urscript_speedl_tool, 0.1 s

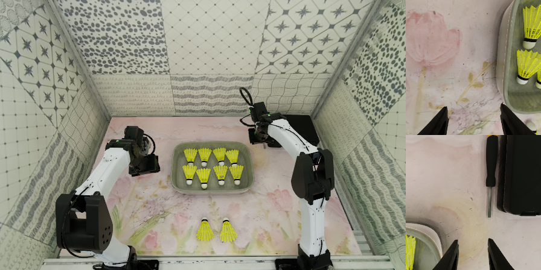R 259 777 611, 14 91 40, 99 -16 1, 34. L -212 759 438, 20 95 24, 97 -22 6, 59. Camera 878, 0 77 64, 100 0 0

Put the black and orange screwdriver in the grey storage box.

speedl(in_tool([0.044, 0.021, 0.069, -0.17, 0.20, -0.03]), a=5) # right
rq_move(159) # right
speedl(in_tool([0.000, 0.000, 0.000, 0.00, 0.00, 0.00]), a=5) # left
rq_move(88) # left
